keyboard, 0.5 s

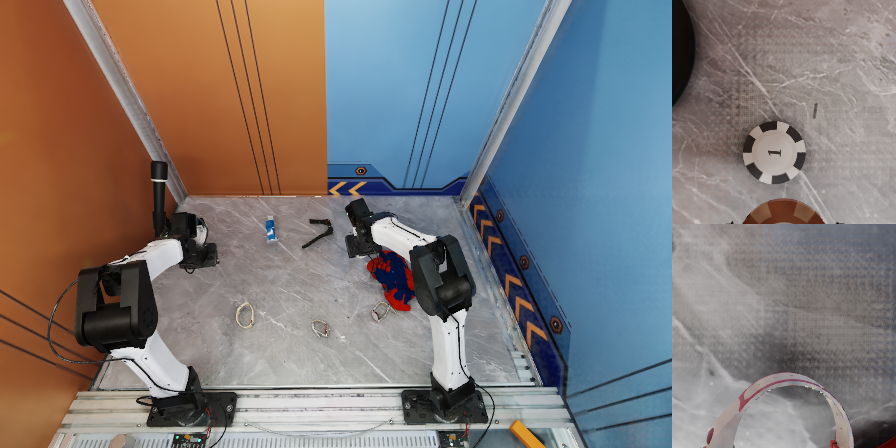R 88 793 577, -4 93 38, 98 -4 20, 57. L -401 788 533, -6 89 46, 99 -1 16, 38. Camera 855, 1 75 66, 100 -1 0

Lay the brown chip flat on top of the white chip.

R> d33 f8 w61 x18 L> d1 x10
